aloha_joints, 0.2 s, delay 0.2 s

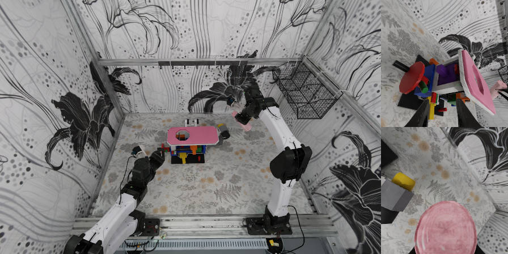R joints 10 115 121 -65 0 -41, 482 -217 245, 51 10 -85, 69 -64 34, 40. L joints -18 48 17 14 1 -59, 301 211 179, 91 -29 -28, 6 -58 82, 33. Camera -129 58 895, 64 0 -77, -1 -100 -1
[-0.313, 0.837, 0.300, 0.237, 0.015, -1.037, 0.35, 0.178, 2.002, 2.106, -1.138, -0.008, -0.711, 0.42]

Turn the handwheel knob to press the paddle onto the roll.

[-0.216, 0.882, 0.320, 0.207, 0.108, -1.183, 0.35, 0.238, 2.083, 2.331, -1.231, -0.187, -0.662, 0.00]
